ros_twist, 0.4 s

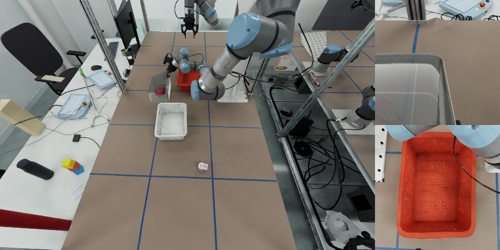R 375 -275 356, 0 13 -99, 100 -1 0, 70. L 606 -83 98, 64 0 -77, -1 -100 -1, 22. Camera 337 1120 1022, 3 -58 -81, -100 -3 -2

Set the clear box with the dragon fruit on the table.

right_twist: {linear: {x: 0.023, y: 0.010, z: -0.017}, angular: {x: 0.04, y: 0.00, z: 0.00}}
right_gripper: {position: 0.070}
left_twist: {linear: {x: -0.037, y: 0.005, z: 0.030}, angular: {x: 0.01, y: 0.00, z: 0.00}}
left_gripper: {position: 0.022}
